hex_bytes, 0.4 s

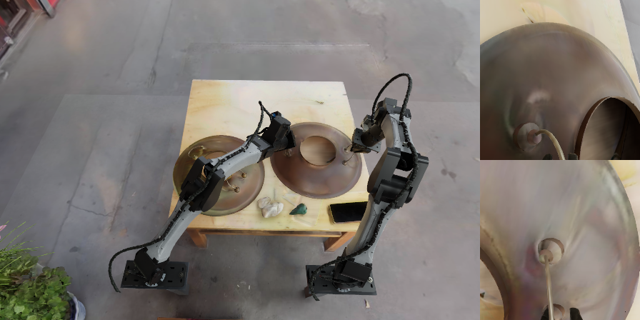R 425 849 565, -17 97 17, 93 21 -30, 12. L 189 853 621, 58 60 55, 77 -61 -16, 11. Camera 935, -2 85 53, 100 2 0

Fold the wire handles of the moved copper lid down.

7DA9448C69A385584BCF086167978679F724780D58
